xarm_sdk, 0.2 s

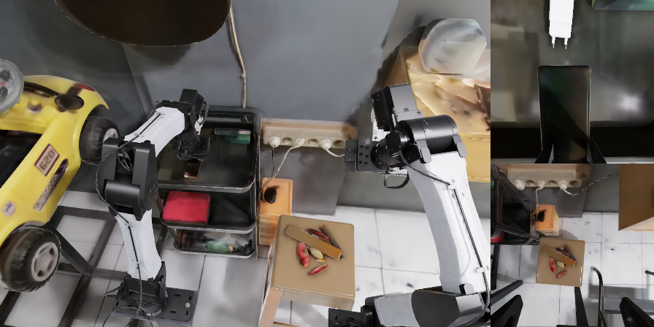R 271 -214 317, 48 1 -88, 3 -100 0, 95. L 408 240 102, 22 0 -98, 4 -100 1, 29. Camera -215 -20 920, 60 11 -79, 13 -99 -3
right.set_servo_cartesian([271.0, -213.6, 317.2, 179.7, -28.9, 1.7])
right.set_gripper_position(850)
left.set_servo_cartesian([408.0, 240.3, 102.4, 179.4, -12.8, 2.5])
left.set_gripper_position(257)

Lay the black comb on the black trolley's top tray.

left.set_servo_cartesian([430.0, 266.7, 98.8, 178.1, -15.8, 2.6])
left.set_gripper_position(126)
